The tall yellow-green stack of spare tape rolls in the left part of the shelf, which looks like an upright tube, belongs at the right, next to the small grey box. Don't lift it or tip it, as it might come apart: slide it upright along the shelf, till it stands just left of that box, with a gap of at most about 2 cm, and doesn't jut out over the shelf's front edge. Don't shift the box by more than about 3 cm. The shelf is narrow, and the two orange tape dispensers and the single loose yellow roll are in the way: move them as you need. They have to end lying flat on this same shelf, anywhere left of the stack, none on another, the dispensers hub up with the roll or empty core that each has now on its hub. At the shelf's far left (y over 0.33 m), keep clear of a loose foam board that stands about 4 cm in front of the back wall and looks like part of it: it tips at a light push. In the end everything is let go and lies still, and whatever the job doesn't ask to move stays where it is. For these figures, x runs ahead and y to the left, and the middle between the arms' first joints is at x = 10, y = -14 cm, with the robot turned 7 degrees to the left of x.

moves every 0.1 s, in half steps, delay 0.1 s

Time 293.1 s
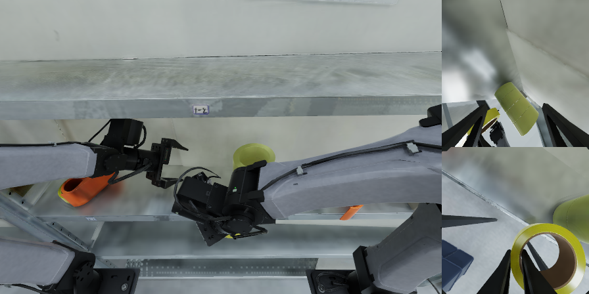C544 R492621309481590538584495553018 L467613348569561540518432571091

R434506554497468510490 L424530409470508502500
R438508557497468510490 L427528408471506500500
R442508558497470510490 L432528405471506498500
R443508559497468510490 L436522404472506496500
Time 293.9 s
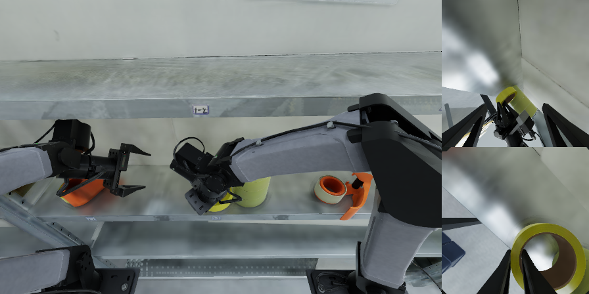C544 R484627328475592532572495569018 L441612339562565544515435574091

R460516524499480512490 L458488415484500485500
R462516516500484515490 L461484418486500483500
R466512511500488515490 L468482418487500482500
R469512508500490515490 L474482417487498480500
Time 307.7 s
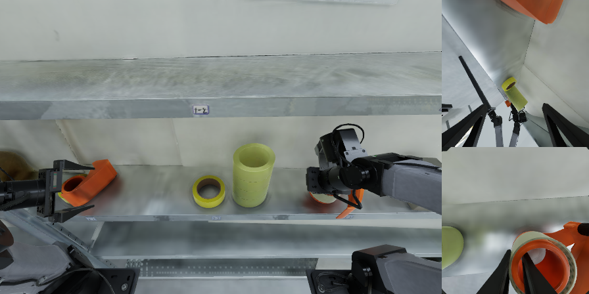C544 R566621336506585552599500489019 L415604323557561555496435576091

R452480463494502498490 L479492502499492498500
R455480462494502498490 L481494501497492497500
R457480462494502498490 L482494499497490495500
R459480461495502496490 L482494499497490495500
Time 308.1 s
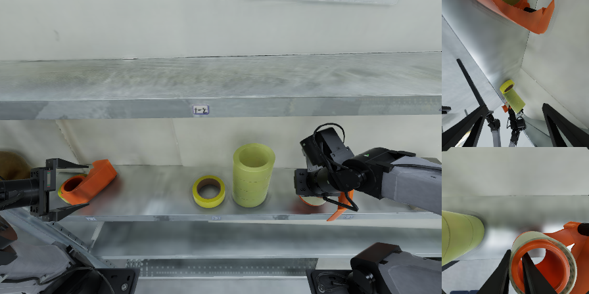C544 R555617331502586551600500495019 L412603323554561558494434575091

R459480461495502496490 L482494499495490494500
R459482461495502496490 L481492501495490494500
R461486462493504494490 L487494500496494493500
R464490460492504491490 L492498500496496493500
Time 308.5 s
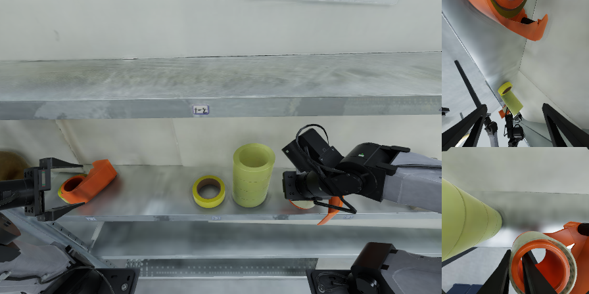C544 R544612325498586551600502500019 L409602323550561561491433574091

R464494460492504491490 L498500499496498493500
R466494461494504492490 L499498498496498493500
R465496463495504490490 L499498498496498493500
R463496462495502490490 L501498498496498493500
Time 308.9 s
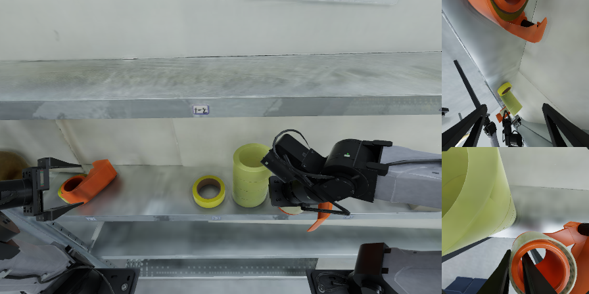C544 R534610319496587549600503504019 L409603323551561561490434574091

R463498464496502491490 L502498499497500495500
R464500465496502491490 L502498499
R466504467499502489490
R464506467499502489490
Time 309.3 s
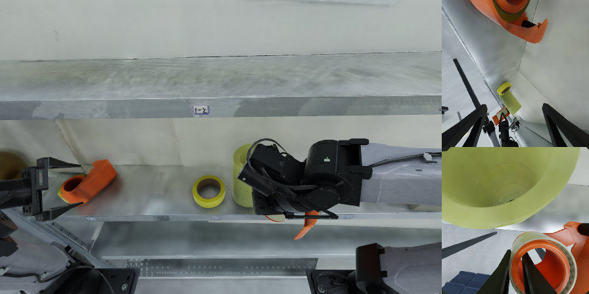C544 R523608314493587548600504508019 L409602323552561561488435575091

R463508469500502487490
R463508470501502488490
R462510472501502488490
R464512473501500488490
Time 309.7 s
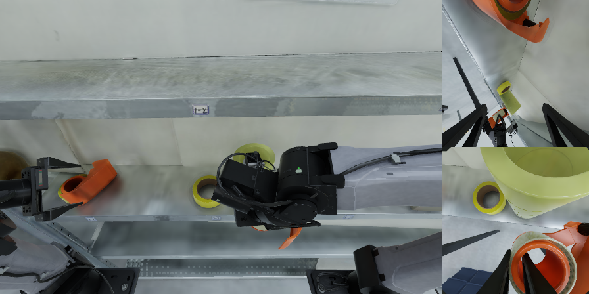C544 R512608308491587548599505511019 L409602323552561560488435575091

R461512476501500488490
R461514478503498488490
R459516482503498488490
R459516482503496488490
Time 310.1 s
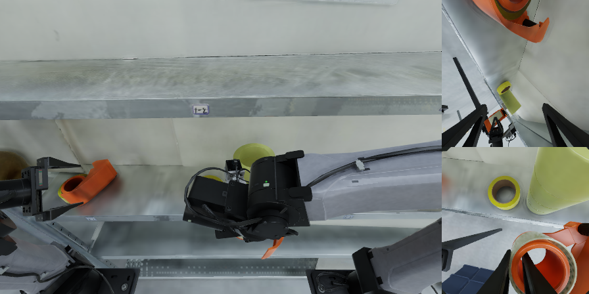C544 R502608303489587547599505514019 L409602323552561560488435575091

R455516489503494488490
R451518490505492489490
R449520496505490489490
R446522499505488489490
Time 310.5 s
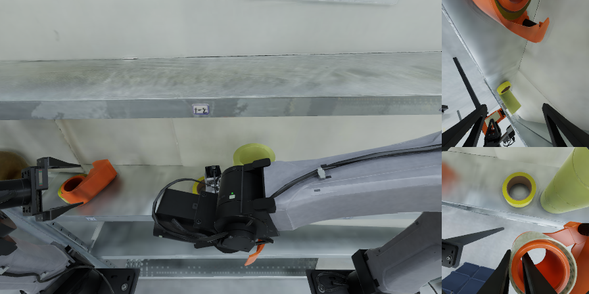C544 R491609300487587547598505518019 L409602323552561560488435575091

R442520506505486489490
R439520509505482489490
R437522515505478489490
R440524520506474487490
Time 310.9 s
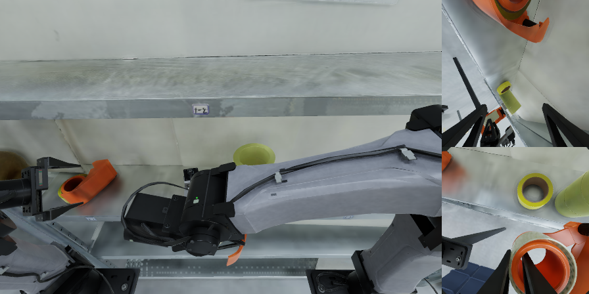C544 R480610300484587547597505523019 L409602323552561560488435575091

R440526526506472487490
R441526533504470487490
R441528537504470487490
R444528544501470488490
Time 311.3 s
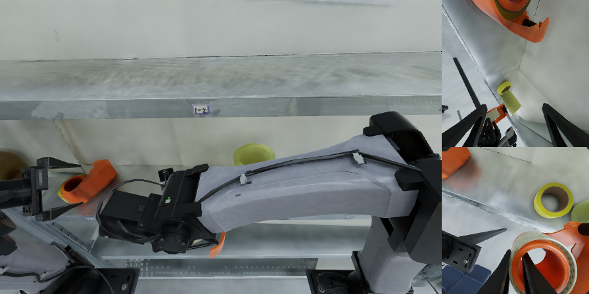C544 R469610303479585548593503536019 L409602323552561560488435575091

R443530546501470488490
R443532546499468489490
R441534545499468489490
R441536545499466489490
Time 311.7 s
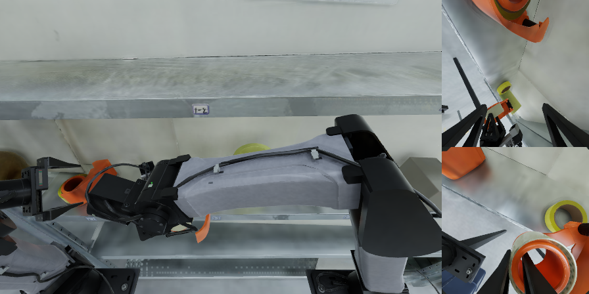C544 R460611309475585546588501547019 L409602323552561560488435575091

R439538545498466491490
R439540545498464491490
R441542545498464493490
R439542547498464493490
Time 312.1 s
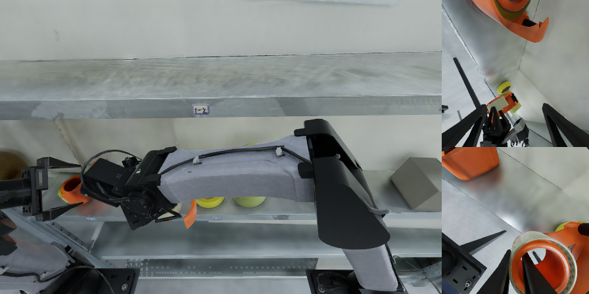C544 R450614316470585543581499558019 L409602323552561560488435575091

R440544547497462495490
R439544547499462498490
R443548546499462498490
R443550546499462498490
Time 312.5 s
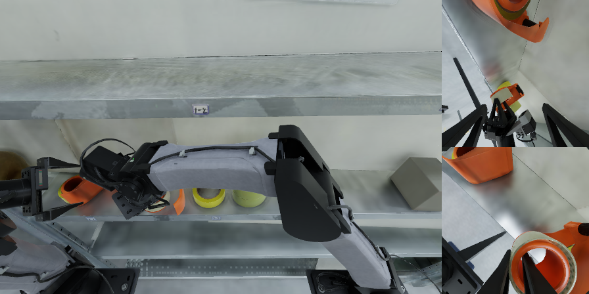C544 R441617322464585538572499570019 L409602323552561560488435575091

R449552539498464499490
R458552536498468499490
R472552525498474499490
R476550518498480501490
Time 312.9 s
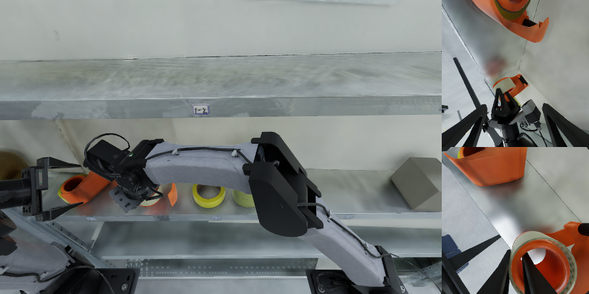C544 R435621327460585534562498578019 L409602323552561560488435575091

R483548514498486501490
R486548513498488501490
R490550512498492501490
R494554513498494499490
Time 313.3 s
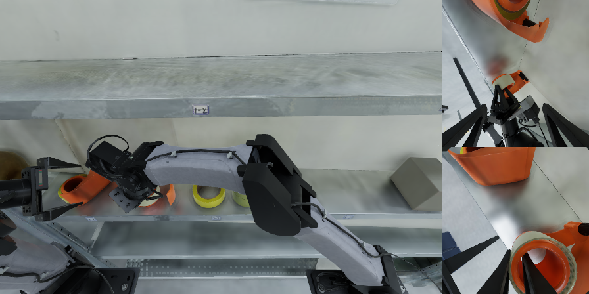C544 R433623327458584533559499580019 L409602323552561560488435575091

R499556512496494499490
R504562509495494496490
R506564508495494494490
R508562509495494494490
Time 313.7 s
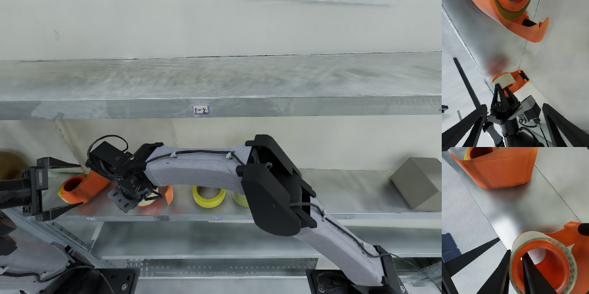C544 R433623328456583533559499581019 L409602323552561560488435575091

R505558510495494494522
R507556510495494494522
R507554510495494494518
R510556509494496492500
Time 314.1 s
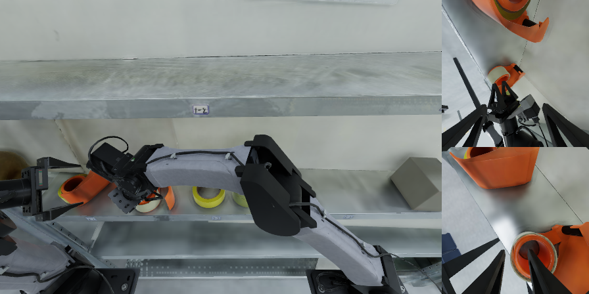C544 R432623328455583533558499581039 L409602323552561560488435575091

R511554505494496492500
R511548499494498492500
R514506489495498496500
R512464487
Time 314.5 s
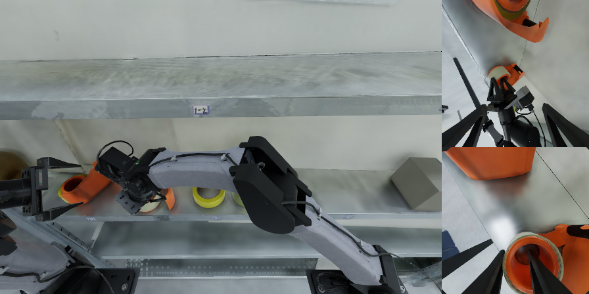C544 R434631329458585531558499582039 L409602323552561560488435575091

R517438484501498502500
R525424480
R525414478503500505500
R515416484502500507500
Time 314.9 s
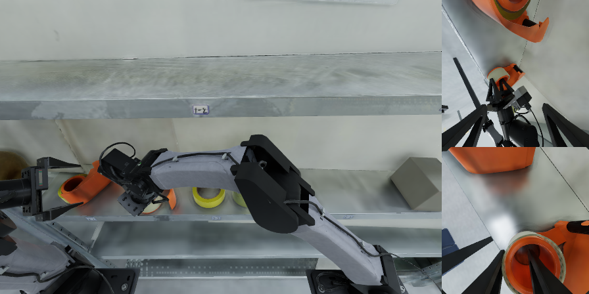C544 R436630328459586530557499582039 L409602323552561560488435575091

R513412485504500509500
R508412488504502509500
R509412484504500507500
R508412488504502509500
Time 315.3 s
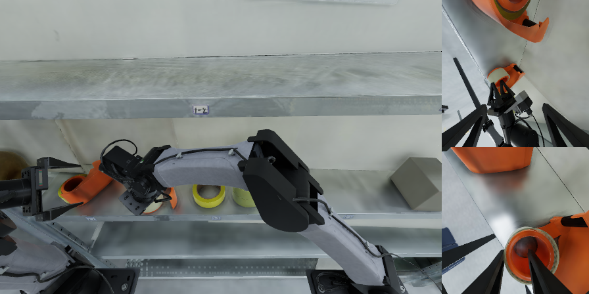C544 R438627328458586530557499582039 L409602323552561560488435575091

R510414488504502507500
R512416487504502507500
R515418485504502507500
R515424484502502507500
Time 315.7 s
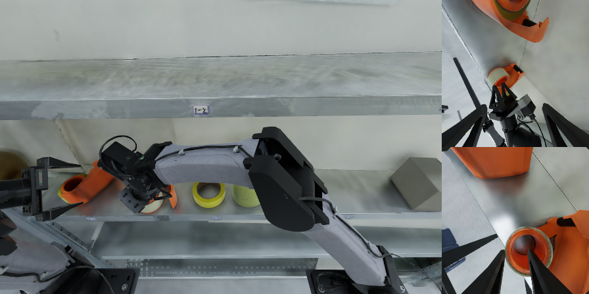C544 R438624327457585531557499582039 L409602323552561560488435575091

R513428485502502507500
R508430488502502507500
R506434487503502505500
R506436487503502505500
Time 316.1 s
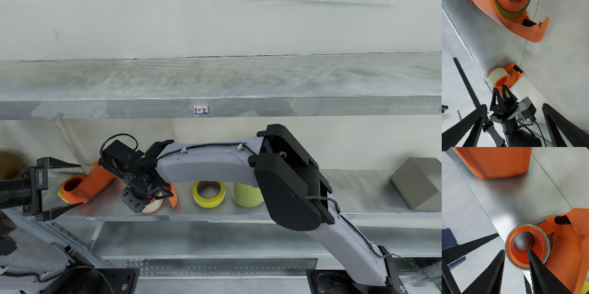C544 R439623327457585531557499582039 L409602323552561560488435575091

R506434487502502507500
R503434488504502507500
R501438490504502507500
R500452492503502505500
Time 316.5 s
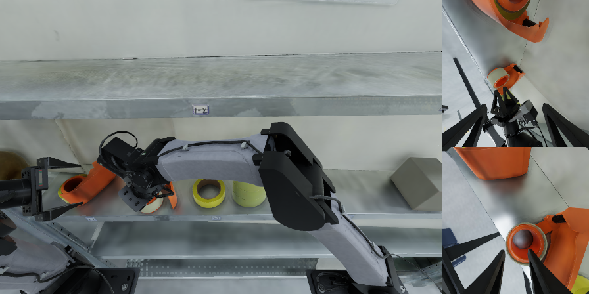C544 R440617326456584531557500582039 L409602323552561560488435575091

R502478494
hold
R498502506
R496500507
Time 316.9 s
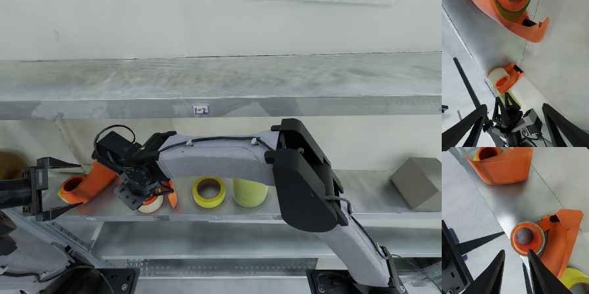C544 R440615325456584531557500582039 L409602323552561560488435575091

R494498507
R494500505
R497504503
R498508501
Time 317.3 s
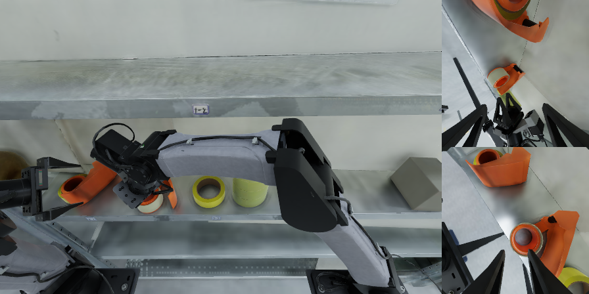C544 R440613325455583532558500582039 L409602323552561560488435575091

R498508501
R498508501
R499510502
R499510502
R499510502
R513512500504494495500
R525514499508490488500
R548520499515480477500
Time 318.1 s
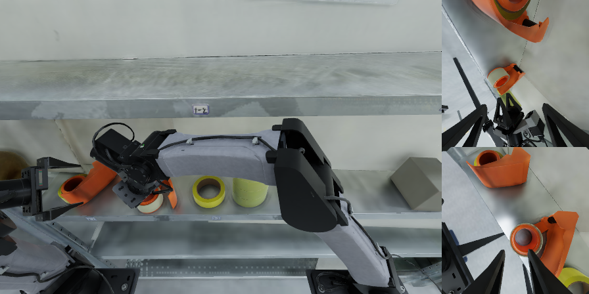C544 R440614325456584532557499582039 L409602323552561560488435575091

R570520497522472469500
R582510497525464465508
R584486499528462467508
R583474501530460469511
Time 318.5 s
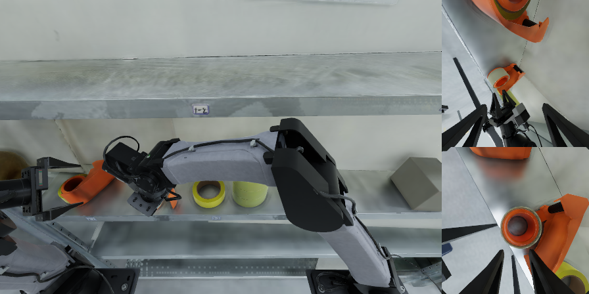C544 R450622324467588534544483588046 L409602323552561560488435575091

R587476502530458467507
R591488501530458463510
R589496503530458461507
R589500503528458460510
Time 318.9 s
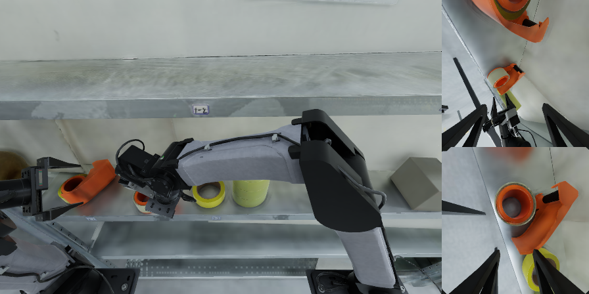C544 R462621324475589539523466591058 L409602323552561560488435575091

R589498503528458460507
R587494502528458462511
R582492503529458465508
R580492503529458465510
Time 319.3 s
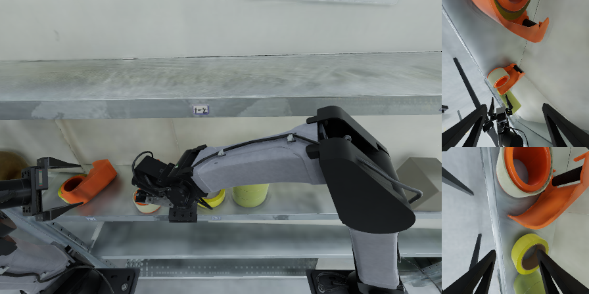C544 R475624323486588545498455589072 L409602323552561560488435575091

R580494503528458462507
R579496500528458462511
R580498498528458462507
R580498498526458462500
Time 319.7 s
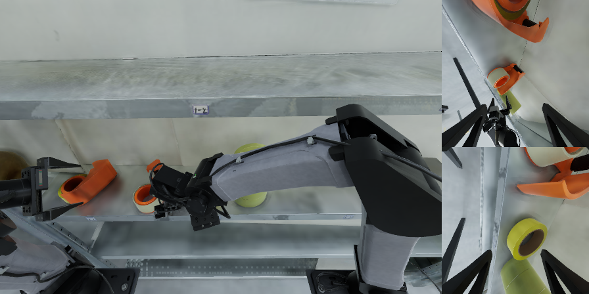C544 R488627323493585552474448581084 L409602323552561560488435575091

R577496499526458460500
R577496501526458460500
R577498499526460460500
R556494500521468471500
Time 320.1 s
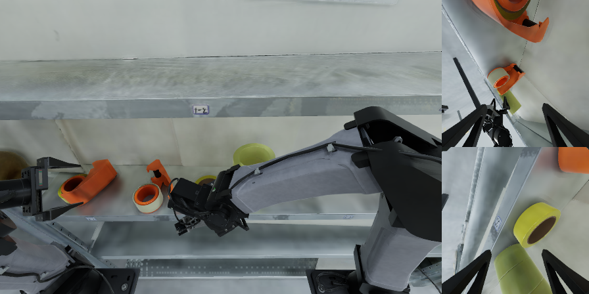C544 R499629323499580560449448569084 L409602323552561560488435575091

R549492502518472474500
R543492502517474476500
R548494499515476475500
R544496498515480477500
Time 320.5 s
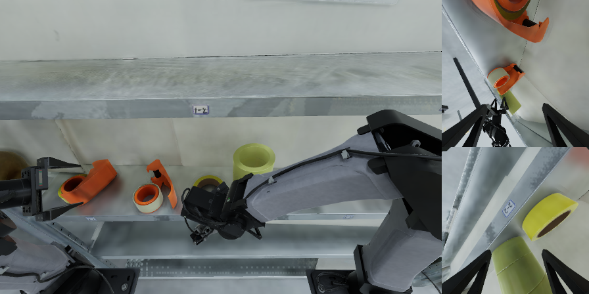C544 R505629323501576565436450559084 L409602323552561560488435575091

R538494499512482481500
R534492499511484484500
R534492497511486484500
R534494497509486484500
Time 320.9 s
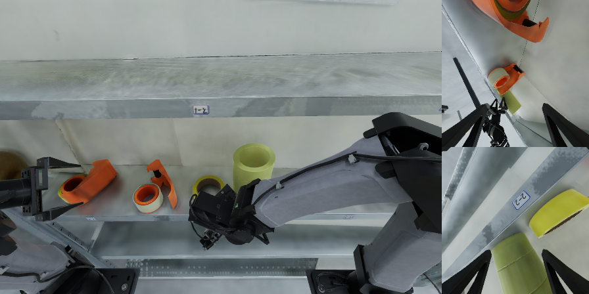C544 R509629323502573568430452553084 L409602323552561560488435575091

R536496498509486484500
R534496497508488486500
R530496498508490488500
R521494498505494491500
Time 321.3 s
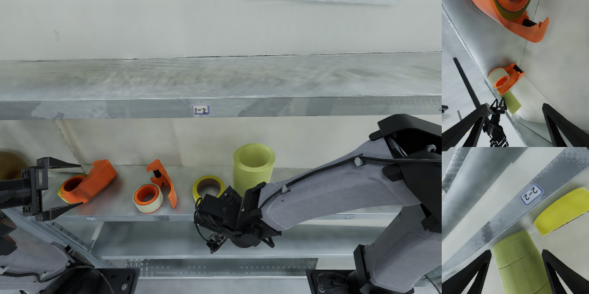C544 R511630324503571570425455548084 L409602323552561560488435575091

R520494497504494493500
R520494495504496495500
R520494495504496495500
R520496495502496494500
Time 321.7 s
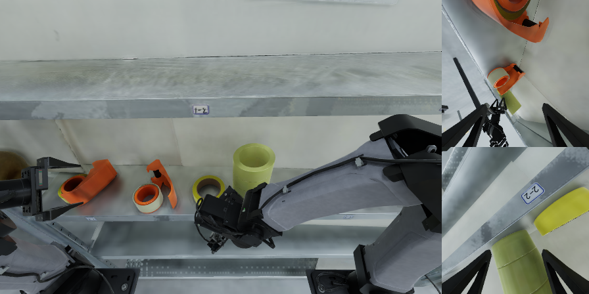C544 R512629324502570571425455548084 L409602323552561560488435575091

R516496496502496494500
R509498496
R507500498
R504502499
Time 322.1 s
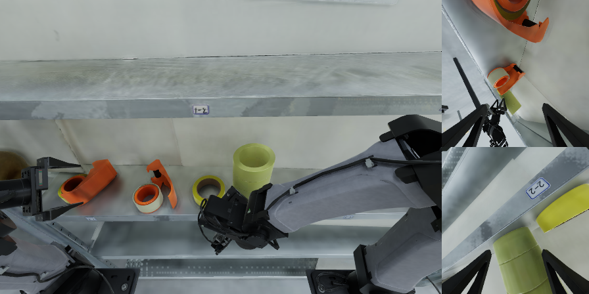C544 R513629323503570572423456546084 L409602323552561560488435575091

hold
hold
hold
R501500511
R502500523
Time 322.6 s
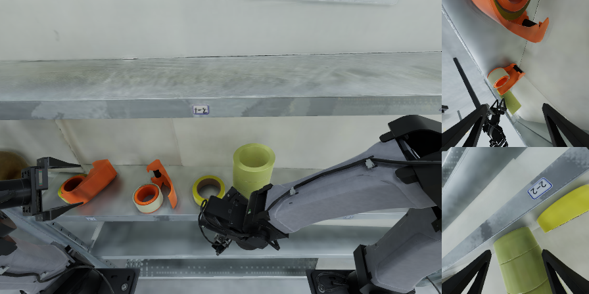C544 R514629323503570572422456545084 L409602323552561560488435575091

R507500540
R513500556499504502500
R520502547499512504500
R520502533498518506500
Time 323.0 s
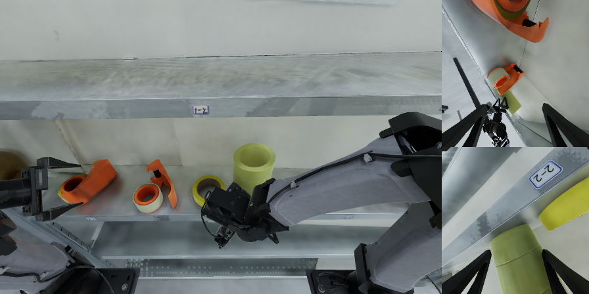C544 R516629329505569572422457546084 L409602323552561560488435575091

R527502522498526506500
R534502520500534506500
R539502524501540504500
R543502523501542502500
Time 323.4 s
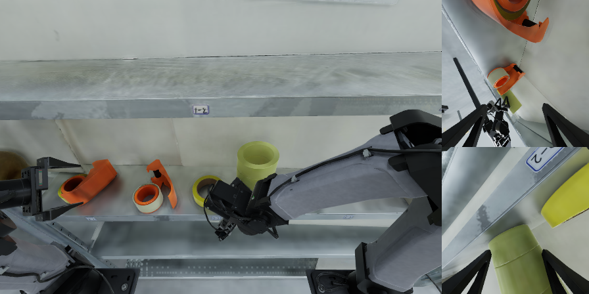C544 R518628330508570571428455553084 L409602323552561560488435575091

R547502524502544501500
R552504523502544499500
R553504524503544497500
R556506522501544496500
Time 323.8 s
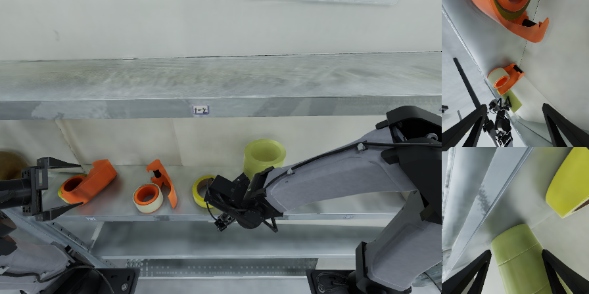C544 R522628333517570570439452563084 L409602323552561560488435575091

R558506521502544494500
R561506520502544494500
R561508518500544492500
R562508516500544492500
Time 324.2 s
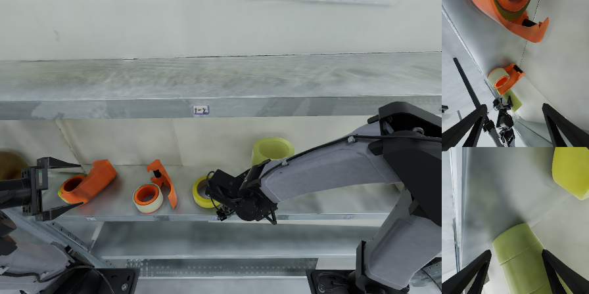C544 R526628335527569567451450572084 L409602323552561560488435575091

R562508516500544492500
R565506515500544492500
R565506513498544491500
R566506511498542491500
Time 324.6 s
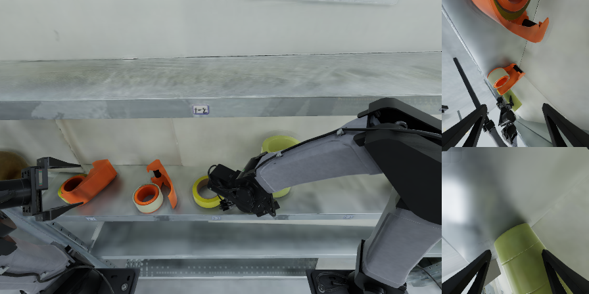C544 R532628338537569562465449578084 L409602323552561560488435575091

R577506506499534489500
R589508501499524489500
R601508498499518489500
R606504493500514492500
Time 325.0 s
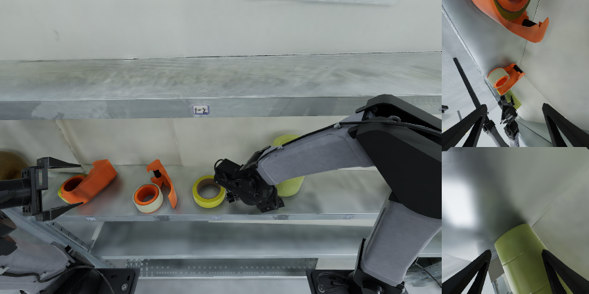C544 R541629339545568557473449582084 L409602323552561560488435575091

R596500501500510494500
R586498506499508496500
R581500509497508495500
R581502507497508495500
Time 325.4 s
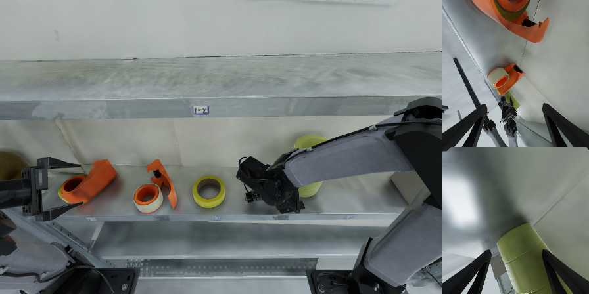C544 R555629339549568555477449583084 L409602323552561560488435575091

R582502505495510496500
R582504505495510496500
R580504504494508498500
R578506504492508498500
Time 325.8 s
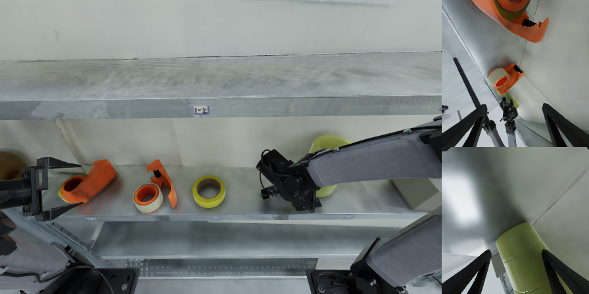C544 R568628339553567552480450584084 L409602323552561560488435575091

R574506503492508500500
R572508504492506500500
R572510504493506502500
R572510504493506502500
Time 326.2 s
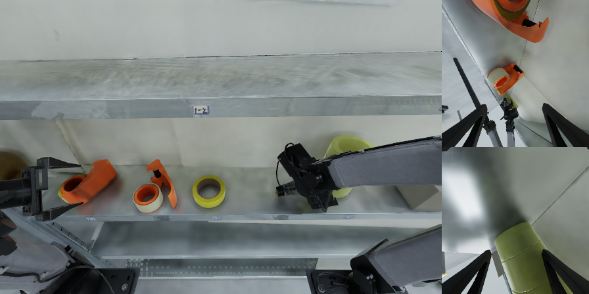C544 R580628339556567548484452586084 L409602323552561560488435575091

R572508504493506502500
R571508506495506503500
R569508507495504503500
R571506508497504503500
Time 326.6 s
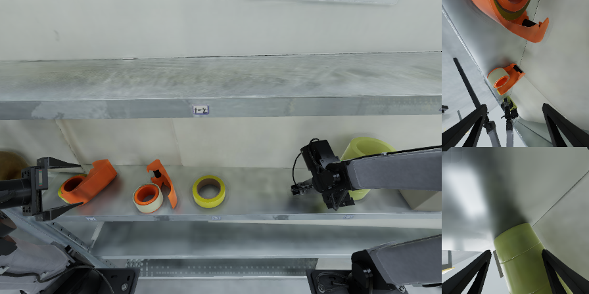C544 R592628339559568543489454588084 L409602323552561560488435575091

R569506507497504503500
R571506508499504504500
R568506509499504504500
R564508508499504504500
